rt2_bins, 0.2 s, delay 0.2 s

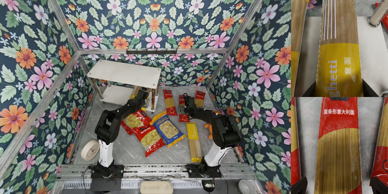R 433 -271 47, 58 -10 -81, -16 -99 1, 94. L 484 77 104, 66 -18 -73, -27 -96 -1, 58. Camera -108 60 897, 63 0 -78, 0 -100 -1

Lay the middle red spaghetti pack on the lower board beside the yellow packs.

0 128 127 116 128 129 127 1 131 127 126 128 127 128 206
